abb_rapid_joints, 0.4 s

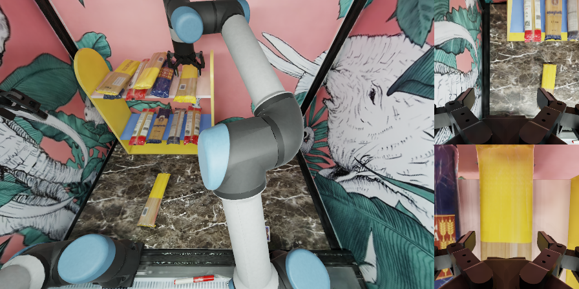R joints -156 -54 34 -80 -94 19, 649 103 437, 17 1 -98, 7 -100 0, 85. L joints -170 -119 97 -83 -92 6, 290 486 486, 26 1 -97, 6 -100 0, 85. Camera -27 -59 798, 63 3 -77, 6 -100 1
T_ROB_R: MoveAbsJ [-156.4,-53.9,34.3,-79.8,-93.5,19.1], vmax, fine, tool0;
T_ROB_R: g_MoveTo 84.6;
T_ROB_L: MoveAbsJ [-170.4,-119.4,97.4,-82.7,-91.7,6.1], vmax, fine, tool0;
T_ROB_L: g_MoveTo 84.8;

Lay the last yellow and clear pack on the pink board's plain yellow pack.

T_ROB_R: MoveAbsJ [-156.0,-54.7,32.5,-77.1,-93.6,19.5], vmax, fine, tool0;
T_ROB_R: g_MoveTo 85.0;
T_ROB_L: g_MoveTo 84.7;
